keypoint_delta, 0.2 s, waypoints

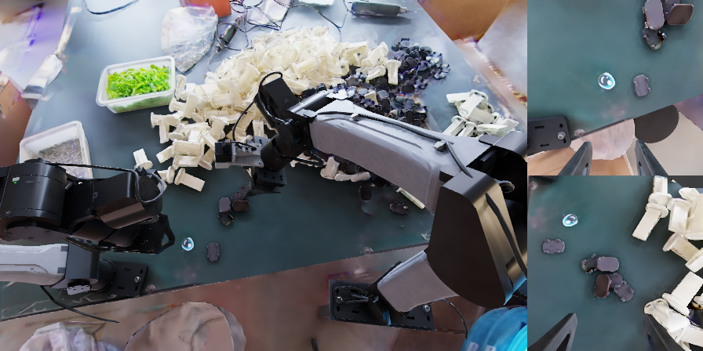R -53 509 275, -57 82 -4, -12 -3 99, 66. L -223 501 139, 20 98 8, 98 -19 -10, 41. Camera 632, -3 87 48, 100 4 0

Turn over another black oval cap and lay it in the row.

R458500502539519496542526505 L462462498510496510503497526
